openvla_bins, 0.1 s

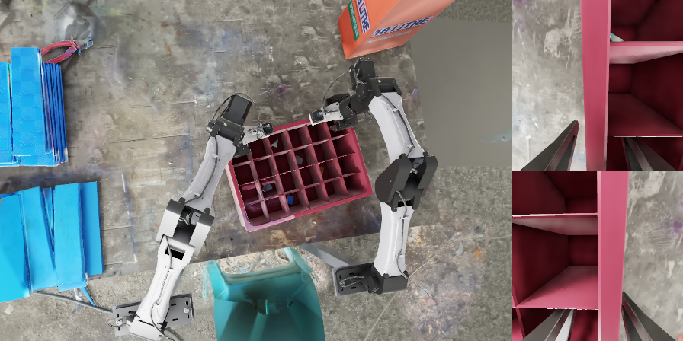R 235 -165 1027, -37 17 92, -28 -96 7, 56. L -54 -90 983, 12 1 99, 27 96 -5, 57. Camera 1053, 13 -8 -99

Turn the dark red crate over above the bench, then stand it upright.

128 128 128 128 128 128 154 128 128 128 128 128 128 156
